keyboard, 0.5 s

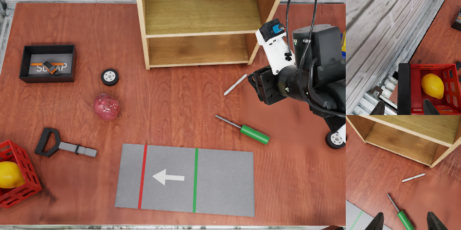R 194 605 338, -27 77 58, 91 0 42, 50. L -478 615 94, -35 74 57, 86 1 51, 44. Camera 855, 0 93 37, 100 0 0

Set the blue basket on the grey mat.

L> d33 r22 w39 k2 e5 z3
